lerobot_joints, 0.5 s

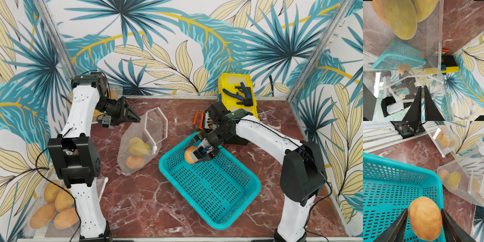R joints 29 110 90 -56 -43 -107, 299 1 157, -19 69 -70, 65 62 44, 58. L joints 5 117 120 -90 46 -86, 405 215 234, 8 -72 -69, 100 4 8, 4. Camera -118 68 875, 63 -3 -78, -1 -100 3
{"right_j1.pos": 28.7, "right_j2.pos": 109.8, "right_j3.pos": 90.5, "right_j4.pos": -55.7, "right_j5.pos": -43.5, "right_j6.pos": -107.1, "right_grip.pos": 62, "left_j1.pos": 5.2, "left_j2.pos": 117.4, "left_j3.pos": 120.1, "left_j4.pos": -89.6, "left_j5.pos": 46.5, "left_j6.pos": -86.5, "left_grip.pos": 4}

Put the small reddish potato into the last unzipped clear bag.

{"right_j1.pos": 28.7, "right_j2.pos": 109.5, "right_j3.pos": 90.6, "right_j4.pos": -56.0, "right_j5.pos": -44.3, "right_j6.pos": -107.2, "right_grip.pos": 40, "left_j1.pos": 5.2, "left_j2.pos": 117.4, "left_j3.pos": 120.1, "left_j4.pos": -89.6, "left_j5.pos": 46.5, "left_j6.pos": -86.5, "left_grip.pos": 0}
